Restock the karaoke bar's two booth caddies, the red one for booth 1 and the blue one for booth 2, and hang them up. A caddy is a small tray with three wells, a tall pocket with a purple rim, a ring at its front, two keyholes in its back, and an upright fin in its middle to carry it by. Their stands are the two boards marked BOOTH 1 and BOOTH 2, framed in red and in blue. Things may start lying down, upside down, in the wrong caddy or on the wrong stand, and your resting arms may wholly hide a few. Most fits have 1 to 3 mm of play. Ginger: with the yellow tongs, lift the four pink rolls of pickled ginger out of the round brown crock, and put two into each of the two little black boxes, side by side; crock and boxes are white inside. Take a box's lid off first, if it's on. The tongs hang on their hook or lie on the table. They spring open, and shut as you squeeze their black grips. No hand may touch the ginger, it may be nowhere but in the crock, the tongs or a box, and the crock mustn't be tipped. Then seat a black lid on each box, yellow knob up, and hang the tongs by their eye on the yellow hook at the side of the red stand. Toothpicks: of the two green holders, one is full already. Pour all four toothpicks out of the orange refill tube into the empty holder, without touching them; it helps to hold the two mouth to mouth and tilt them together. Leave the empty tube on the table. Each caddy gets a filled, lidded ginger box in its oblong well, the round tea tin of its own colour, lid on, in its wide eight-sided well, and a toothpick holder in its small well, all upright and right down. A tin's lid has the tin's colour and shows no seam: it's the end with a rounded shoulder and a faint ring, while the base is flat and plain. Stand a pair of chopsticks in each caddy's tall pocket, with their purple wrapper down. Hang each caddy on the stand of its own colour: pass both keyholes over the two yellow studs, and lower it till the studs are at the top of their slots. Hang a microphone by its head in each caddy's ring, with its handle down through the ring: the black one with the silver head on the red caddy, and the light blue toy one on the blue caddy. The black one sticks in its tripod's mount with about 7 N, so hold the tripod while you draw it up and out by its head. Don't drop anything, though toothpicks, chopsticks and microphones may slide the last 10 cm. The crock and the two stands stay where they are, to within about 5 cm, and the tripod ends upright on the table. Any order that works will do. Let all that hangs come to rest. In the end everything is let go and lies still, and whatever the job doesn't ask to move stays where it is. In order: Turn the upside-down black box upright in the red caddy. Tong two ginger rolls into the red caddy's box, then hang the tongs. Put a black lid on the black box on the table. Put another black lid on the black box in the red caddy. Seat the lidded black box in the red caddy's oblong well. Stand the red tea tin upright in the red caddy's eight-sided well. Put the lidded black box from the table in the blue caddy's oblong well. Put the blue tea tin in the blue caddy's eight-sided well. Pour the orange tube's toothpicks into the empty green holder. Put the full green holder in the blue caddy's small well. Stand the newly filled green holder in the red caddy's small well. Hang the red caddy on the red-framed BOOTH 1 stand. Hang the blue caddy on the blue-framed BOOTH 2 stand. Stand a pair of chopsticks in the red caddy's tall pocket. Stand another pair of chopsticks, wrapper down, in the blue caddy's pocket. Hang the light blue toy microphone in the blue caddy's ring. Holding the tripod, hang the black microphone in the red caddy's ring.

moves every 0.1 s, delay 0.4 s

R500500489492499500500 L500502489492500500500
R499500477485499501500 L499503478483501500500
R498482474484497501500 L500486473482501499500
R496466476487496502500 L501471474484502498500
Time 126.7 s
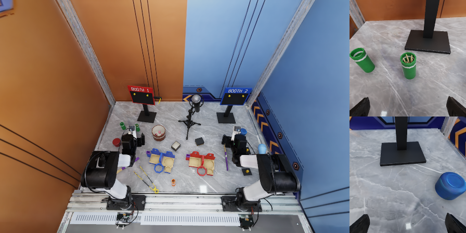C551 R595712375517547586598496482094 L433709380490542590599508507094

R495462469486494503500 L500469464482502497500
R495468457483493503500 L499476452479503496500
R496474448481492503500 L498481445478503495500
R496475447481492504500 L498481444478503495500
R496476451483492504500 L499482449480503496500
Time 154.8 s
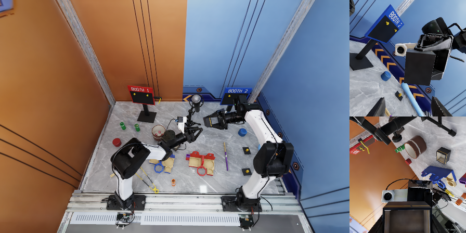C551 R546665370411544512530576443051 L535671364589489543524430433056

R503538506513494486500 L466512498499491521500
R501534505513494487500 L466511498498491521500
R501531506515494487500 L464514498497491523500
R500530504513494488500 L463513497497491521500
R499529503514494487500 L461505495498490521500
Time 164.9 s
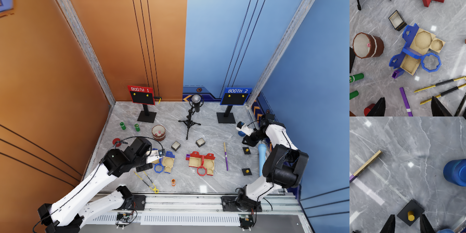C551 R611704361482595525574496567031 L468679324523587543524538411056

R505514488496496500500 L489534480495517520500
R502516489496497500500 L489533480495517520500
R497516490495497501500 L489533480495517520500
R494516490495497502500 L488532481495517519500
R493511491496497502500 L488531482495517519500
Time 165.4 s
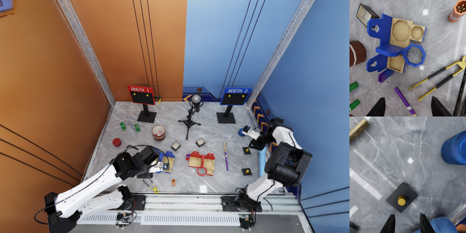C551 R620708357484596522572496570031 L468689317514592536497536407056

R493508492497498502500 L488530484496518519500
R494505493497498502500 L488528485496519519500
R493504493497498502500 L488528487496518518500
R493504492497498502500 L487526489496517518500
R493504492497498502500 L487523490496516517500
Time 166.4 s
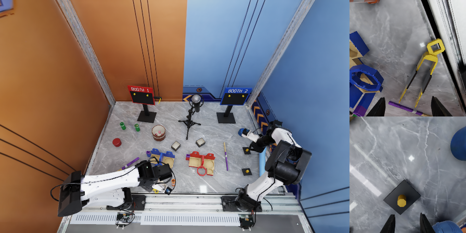C551 R621713355484597519570497572031 L468709306491596525447517417056

L484512496497509512500
L484512496497508511500
L483512496497508512500
L483512496497508512500
L483510496497506512500
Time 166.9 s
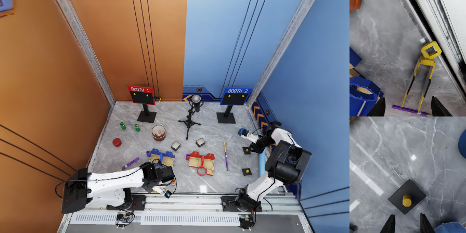C551 R620714354483597517569500572031 L468712306487596525439512422056

L484508495498505510500
L484506495498503508500
L484505495498503507500
L484504496498502507500
L484504496498502507500
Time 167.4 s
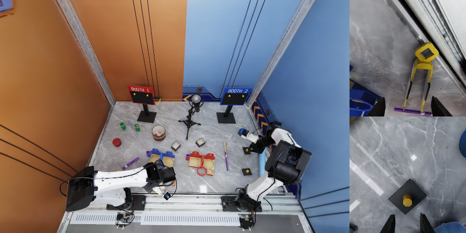C551 R620714353483597516569500572031 L467715306483595524433507426056

L486503496499501506500
L489501497499501505500
L492500498499500504500
L496499499
L498499499
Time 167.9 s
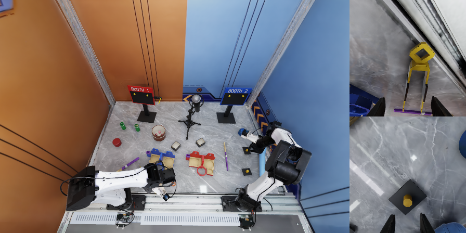C551 R620714354483597517569500572031 L466716305481595524432505427056

hold
hold
hold
hold
hold
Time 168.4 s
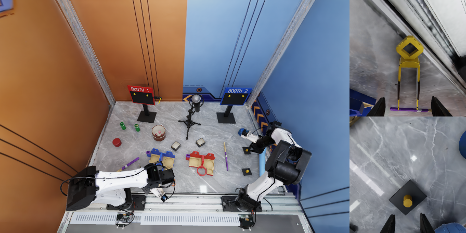C551 R620714354482597517569500572031 L463716305477594523431501427056

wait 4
L502506504501501498500
L502511507501501497500
L502511507501501497500
L499513506
L499512505
L497512504
L498511503
L498511504
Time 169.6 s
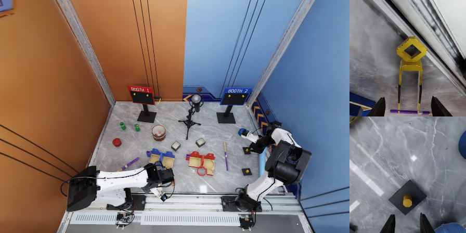C551 R620713354483597517569500572031 L463718305478595524431502428056

L499510503
L497510503501499500500
L496510502500499501500
L496508502
L497506502
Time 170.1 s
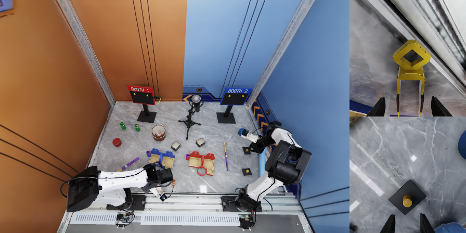C551 R620713354483597517569500572031 L462721306478595524430502428056

L499504502
L499504501
L499504501
L498504501
L498503501
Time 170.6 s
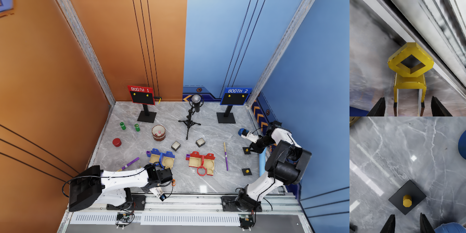C551 R620713354483597517569500572031 L461723306477594523431501428056

hold
hold
hold
hold
hold
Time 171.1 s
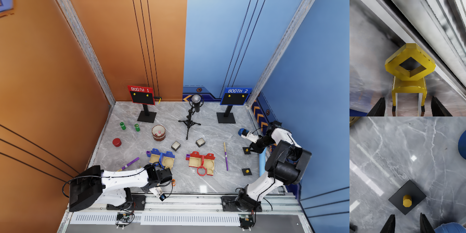C551 R620713354483597517569500572031 L461724307477594523431501427056

L500499500500500500460
L500499500500500500460
L500499500500500500476
L500500500500500500494
L500500500500500500494
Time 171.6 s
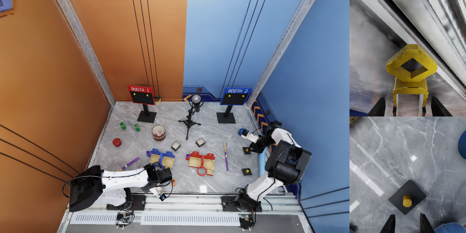C551 R620713354483597517569500572031 L461724307477594524431501428046

L500500500500500500494
L500500500500500500504
hold
L500499500
hold
L496486497499499502500
L490473495499498504500
L493464497501493499500
L497462498504488494500
L499465500505484490500
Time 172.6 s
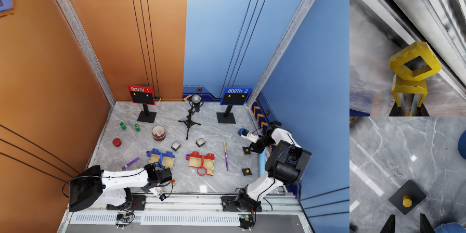C551 R620713354483597517569500572031 L461724307477594524431501428018

L500468502506481488500
L502470506507480486500
L504472508507480484500
L505474512507480483500
L507475515507480482500
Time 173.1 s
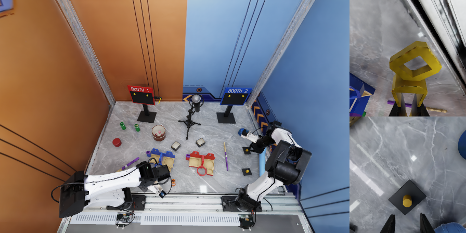C551 R620713354483597517569500572031 L461712307482595526438510422018

L509476518507480482500
L512477521507481481500
L514477525508481479500
L516477528509481478500
L518476533510482476500
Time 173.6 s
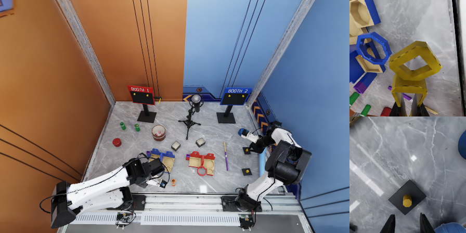C551 R620713354483597517569500572031 L461703312494594532463528412018

L520474537510482476500
L521473541511482475500
L522471543512483475500
L522471546512483474500
L522470549513482474500
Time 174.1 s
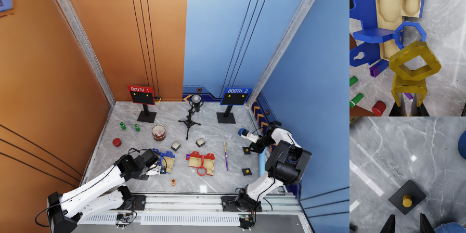C551 R620713354483597517569500572031 L461697320502592539492539408018

L522468553513482474500
L522467554514483474500
L521464556515483473500
L520463556516483473500
L519466544514488478500
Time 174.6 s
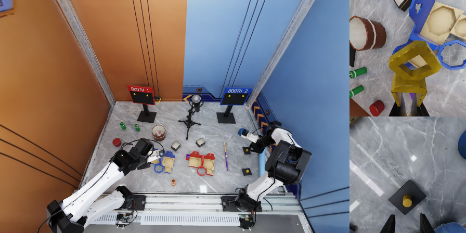C551 R620713354483597517569500572031 L462691334510586550525547415018

L519466545514488478500
L518465547515487477500
L515468541513489480500
L515465544515489479500
L515462547516487477500
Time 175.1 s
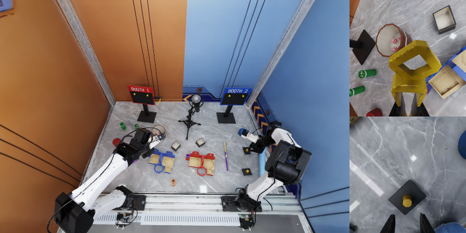C551 R620713354483597517569500572031 L465687349515579560551545427018

L515460553517485475500
L515459555518484473500
L514458554520484473500
L513457552521484472500
L512459548521485473514
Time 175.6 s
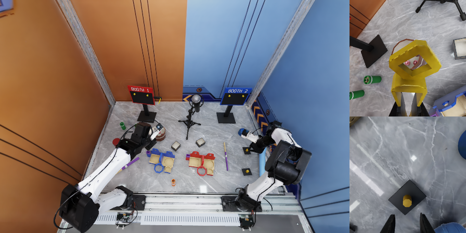C551 R620713354483597517569500572031 L467683362517571568570540440018

L509461545521485474508
L508465538520486476500
L508470532518487478500
L506475526517489480500
L506480522516490481500
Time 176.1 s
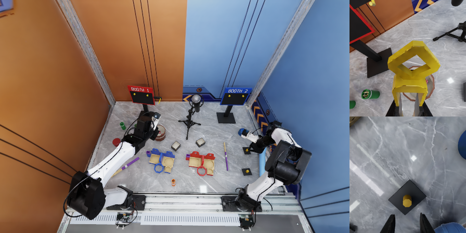C551 R620713354483597517569500572031 L470679376519558579587527459027

L505483518516490481500
L505483516516491481500
L506484513514493485500
L506484510512495488500
L506486508510497491500
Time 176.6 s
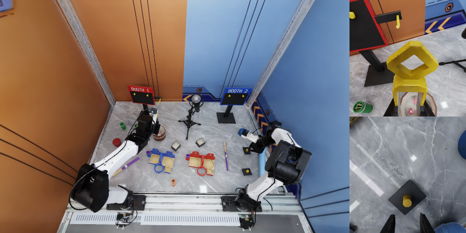C551 R620713354483597517569500572031 L470677384516545588596513475027

L506489506509498492500
L506492505507498493500
L507493505507499494500
L507490505507499494500
L506488505507499495500
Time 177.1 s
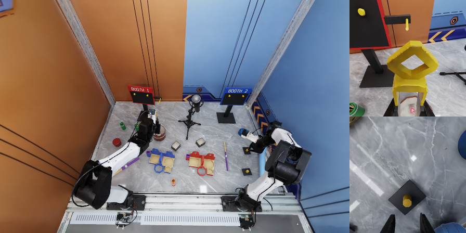C551 R620713354483597517569500572031 L470678386514538592598505483027

L506486505507499495500
L506486505507500495500
L506487505507500495500
L506487505507500496500
L505488505506500496500
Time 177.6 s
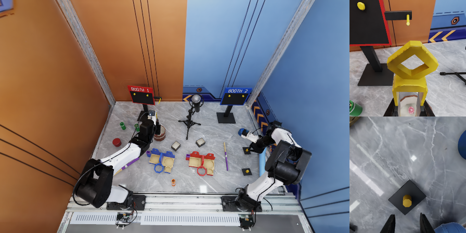C551 R620713354483597517569500572031 L470680386513537592599503484027

L504490504505500497500
L501492503503500498500
L501496501
hold
hold
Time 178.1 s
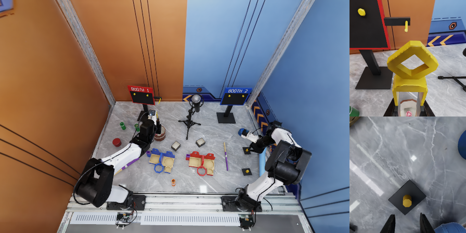C551 R620713354483597517569500572031 L471678387514534593599501485027

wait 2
L500499506
L501498512499499500500
L501500513
L502500510501499499500
L500504506
L499506504
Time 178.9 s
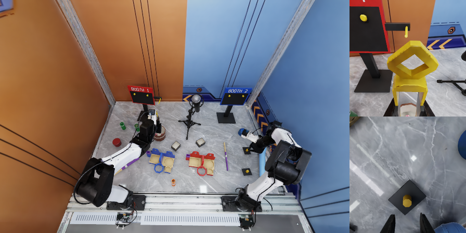C551 R620713354483597517569500572031 L472677388515532594599500485027

L499509503
L498513501
L498514501
L498514501
L498512501
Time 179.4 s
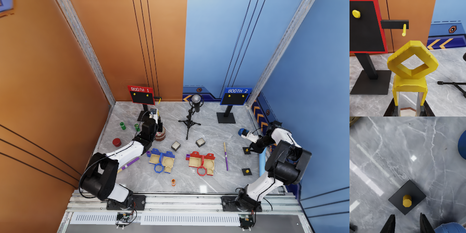C551 R620713354483597517569500572031 L473679391514532594599499485027

L498510501
L497509501
L498505501
L498506500500500500500
L498507500
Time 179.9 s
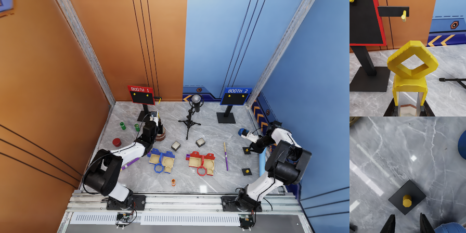C551 R620713354483597517569500572031 L473685391514532594599499485027

L497510499499500501500
L497510499
L497507499
L498504500
L498503500
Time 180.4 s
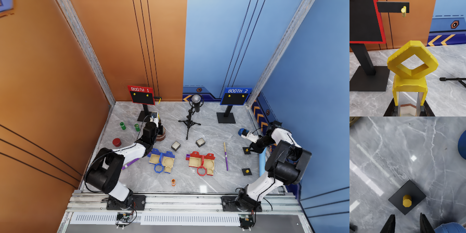C551 R620713354483597517569500572031 L473687391514531594599499485027

L498503500
L498504500
L498504500
L498503500
L498501500
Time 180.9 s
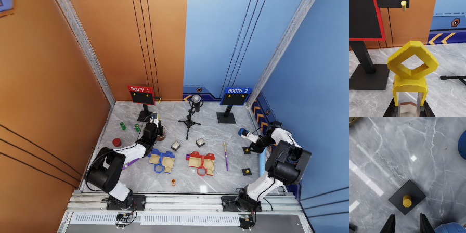C551 R620713354483597517569500572031 L473688391514532594599499485027

hold
hold
hold
hold
L501500502
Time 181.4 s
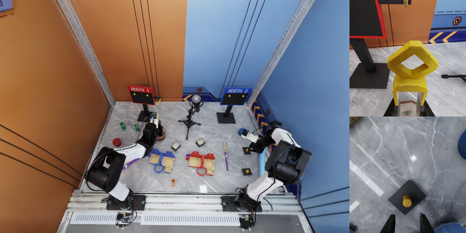C551 R620713354483597517569500572031 L472689391514532594599500486027

L501501504
L502503505501500499500
L502504506
L502504505
L501503503
L501502502
L500504501
L500507501500500500500
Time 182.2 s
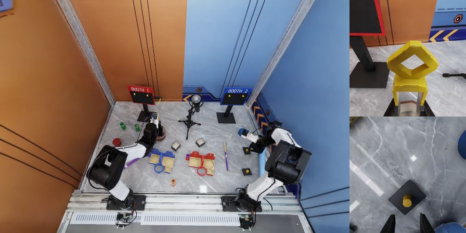C551 R620713354483597517569500572031 L472692391514533593599500485027

L500508500
L500505500
hold
hold
hold
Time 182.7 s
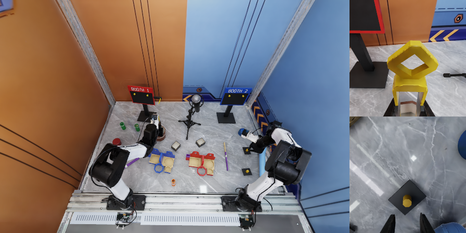C551 R620713354483597517569500572031 L472694392514532594599500485027

L500500501500500500491
L500500501499500500491
L500501500499500500495
hold
hold
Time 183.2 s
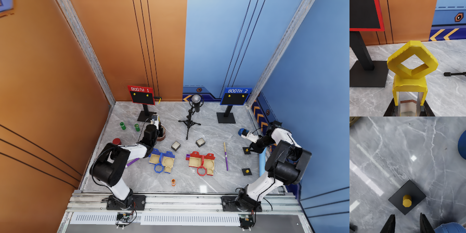C551 R620713354483597517569500572031 L472694392514532594599500485026

L500500500499500500506
hold
L500501500
L500501500
L499496499497500501500
L499490497495500502500
L498481496495500502500
L498471496
L499463498
L500461499
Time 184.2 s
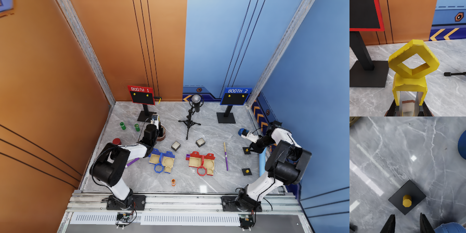C551 R620713354483597517569500572031 L472694392514534593599500485023

L503464496499502500500
L507466494498505501500
L514456489502510499500
L520445486506515497500
L528456477507517497500
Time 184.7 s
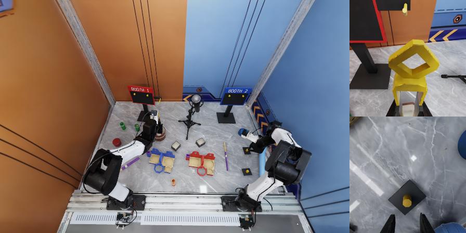C551 R620713354483597517569500572031 L472685392514537592599501485023

L534470471507518497500
L535487469505516499500
L536503466503516500500
L533508467503514500500
L531505468504513499500
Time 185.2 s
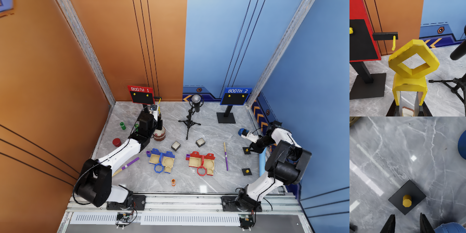C551 R620713354483597517569500572031 L477670388525534591596499474023

L531501469506514497500
L531499470507514496500
L523494479507510496500
L521495482507510496500
L519495485507510496500
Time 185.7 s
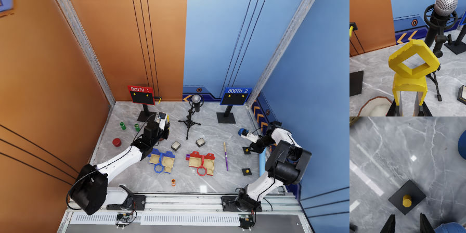C551 R620713354483597517569500572031 L490675375542536583590500455023

L515496487507508496500
L515499488506508497500
L513500491506507497500
L511501493505506497500
L510503495504506498500
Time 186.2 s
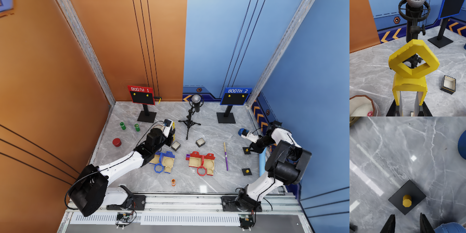C551 R620713354483597517569500572031 L498679367552535578583499444023

L508503497504506498500
L507501498504505498500
L506501498504504498500
L504501498503503498500
L503502498503503499500
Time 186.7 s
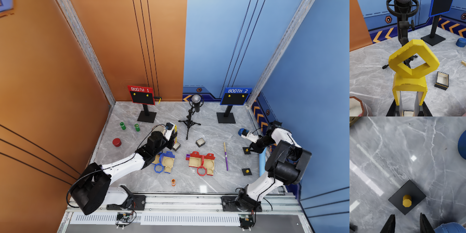C551 R620713354483597517569500572031 L501682365558533575579499439023

L502504499502502499500
L502503499503502499500
L501500500503501499500
L501497499503501499500
L501495500504501498500
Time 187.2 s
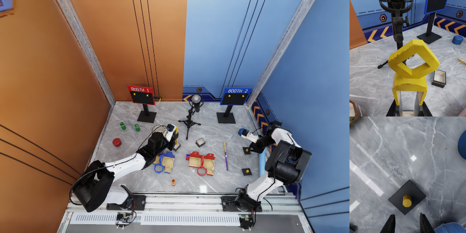C551 R620713354483597517569500572031 L502685364560534572577499436023

L501495500503501498500
L501495500503501498500
L501496500
L501497499
L500499499
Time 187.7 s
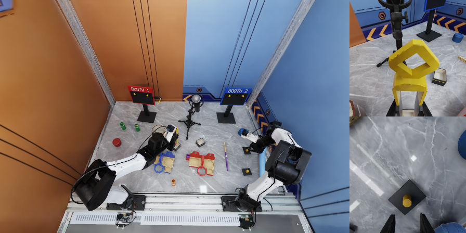C551 R620713354483597517569500572031 L502686364561534572577499436023

hold
hold
hold
hold
L501501502501500499500
